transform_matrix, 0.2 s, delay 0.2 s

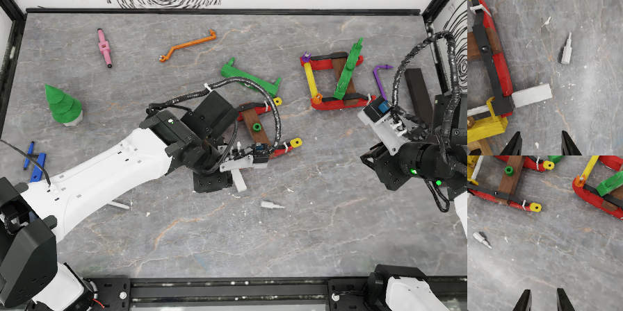R 246 -265 195, 41 33 -85, 61 -79 -1, 23. L 233 5 111, -1 -39 -92, -100 -8 4, 34. Camera -7 5 853, 36 -2 -93, -1 -100 2
right matrix: 0.679 0.608 0.411 0.246 0.512 -0.794 0.329 -0.265 0.526 -0.013 -0.850 0.195; gripper: 0.023
left matrix: 0.094 -0.995 -0.008 0.233 -0.918 -0.084 -0.387 0.005 0.384 0.043 -0.922 0.111; gripper: 0.034

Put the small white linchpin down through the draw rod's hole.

right matrix: 0.731 0.510 0.453 0.234 0.433 -0.860 0.269 -0.276 0.527 -0.001 -0.850 0.214
left matrix: -0.113 -0.993 -0.042 0.199 -0.920 0.121 -0.372 -0.068 0.374 -0.003 -0.927 0.068; gripper: 0.035
